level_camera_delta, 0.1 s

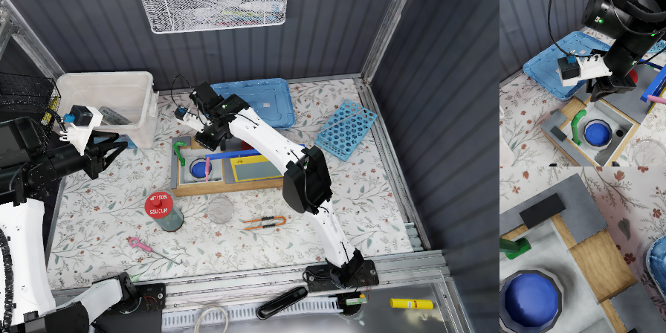R -155 774 499, -41 88 24, 42 -5 91, 22. L -313 566 363, 62 43 65, 72 1 -69, 30. Camera 923, -2 89 46, 100 2 0

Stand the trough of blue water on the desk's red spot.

R505528487493501493499 L500500500500500500501
